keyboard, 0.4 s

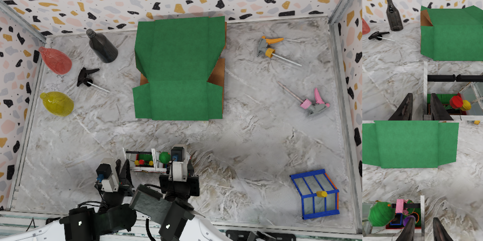R -116 716 79, 6 67 74, 100 0 -7, 26. L -304 721 82, 5 38 93, 100 1 -6, 23. Camera 844, -17 95 27, 98 17 0

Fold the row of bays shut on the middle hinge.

R> f4 w5 x1 L> d1 f3 w5 x1
